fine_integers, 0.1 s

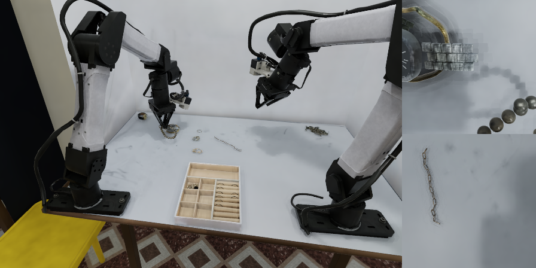R 296 -147 178, 39 29 -87, 60 -80 0, 40. L 348 193 60, 1 -3 -100, -79 -62 1, 11. Camera -425 -21 467, 87 9 -49, 10 -100 0
29565,-14653,17842,-27450,-9123,-7132,3962,34772,19321,5991,28104,-13635,361,1128

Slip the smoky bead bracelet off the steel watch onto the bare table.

29564,-14653,17841,-27454,-9125,-7107,4040,31928,22849,4777,28062,-10227,-497,616
